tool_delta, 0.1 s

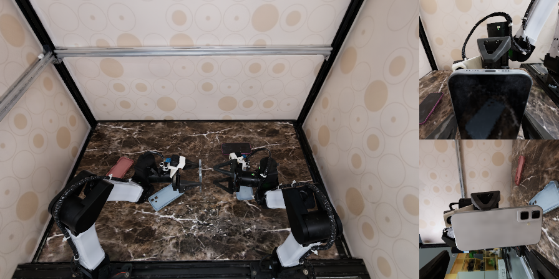R 33 711 421, -99 2 13, 1 100 -4, 94. L -40 709 423, 100 1 3, 3 5 -100, 71. Camera 900, 1 77 64, 100 -1 0

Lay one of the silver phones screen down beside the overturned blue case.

R514494499500500497501 L501500500501500541481
